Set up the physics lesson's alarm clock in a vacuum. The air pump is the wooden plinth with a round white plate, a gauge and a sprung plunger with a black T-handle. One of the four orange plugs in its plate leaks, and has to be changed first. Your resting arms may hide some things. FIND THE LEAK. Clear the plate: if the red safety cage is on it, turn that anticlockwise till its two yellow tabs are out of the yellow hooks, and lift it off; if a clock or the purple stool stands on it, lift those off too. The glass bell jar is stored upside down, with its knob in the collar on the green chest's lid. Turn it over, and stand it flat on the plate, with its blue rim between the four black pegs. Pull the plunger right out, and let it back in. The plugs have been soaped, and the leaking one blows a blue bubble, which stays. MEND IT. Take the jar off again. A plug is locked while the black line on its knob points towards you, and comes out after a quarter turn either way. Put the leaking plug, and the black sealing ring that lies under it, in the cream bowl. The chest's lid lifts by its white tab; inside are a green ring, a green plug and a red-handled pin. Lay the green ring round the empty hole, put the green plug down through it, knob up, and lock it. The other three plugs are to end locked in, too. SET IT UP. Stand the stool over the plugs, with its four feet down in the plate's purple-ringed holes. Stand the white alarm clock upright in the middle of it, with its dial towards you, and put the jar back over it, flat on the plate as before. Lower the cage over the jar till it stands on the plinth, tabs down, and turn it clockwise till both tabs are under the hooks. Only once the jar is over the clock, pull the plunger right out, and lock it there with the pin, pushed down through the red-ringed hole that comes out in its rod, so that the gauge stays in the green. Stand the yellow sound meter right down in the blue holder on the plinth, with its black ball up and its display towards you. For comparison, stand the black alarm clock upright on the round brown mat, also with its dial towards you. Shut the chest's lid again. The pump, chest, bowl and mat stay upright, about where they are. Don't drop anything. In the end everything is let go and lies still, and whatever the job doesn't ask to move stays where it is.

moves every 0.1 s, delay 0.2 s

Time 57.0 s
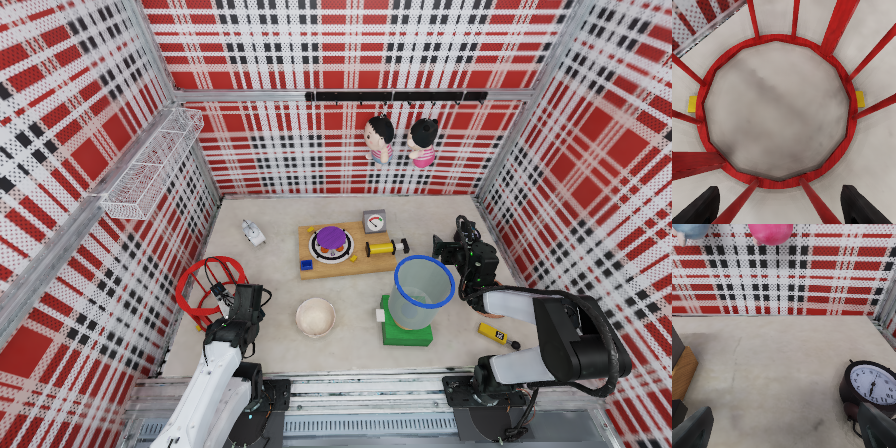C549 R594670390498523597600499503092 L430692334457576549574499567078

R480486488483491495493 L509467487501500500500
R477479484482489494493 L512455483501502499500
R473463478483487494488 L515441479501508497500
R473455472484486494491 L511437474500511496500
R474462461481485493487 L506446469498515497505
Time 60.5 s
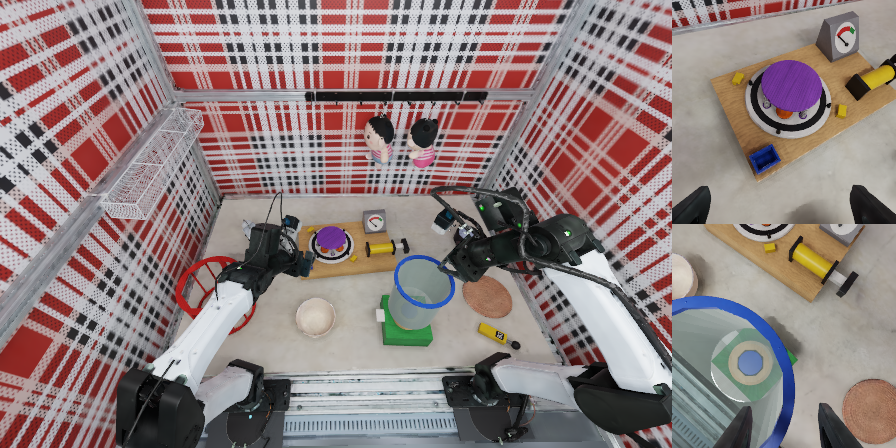C549 R568637341467587537574499567044 L479663369539562568590490458090

L519505529513511498500
L521513534513512499500
L516510525510509499500
L515507523511509499500
L515503523512508498500
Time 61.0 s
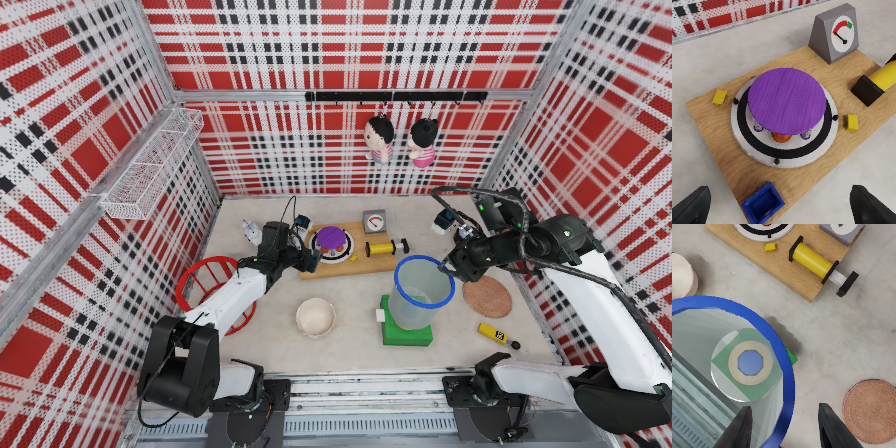C549 R568637341467587537574499568044 L484673379545559567585493448090

L515509523511508499500
L513512519508507499500
L511504514508506499500
L511499513508506498500
L510499511507505498500
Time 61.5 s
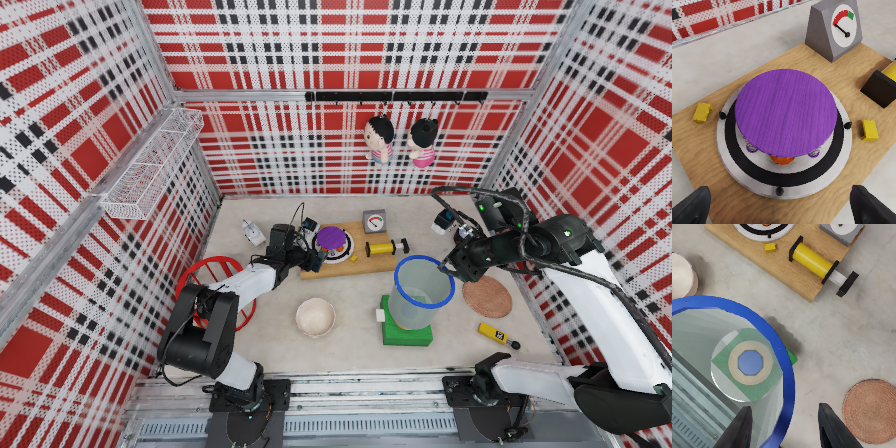C549 R568637341467587537574499568044 L488681385550556567581497442090

L509502509505504499500
L509503508505504499500
L509502507504504499500
L509502506504504499500
L509503506504504499500
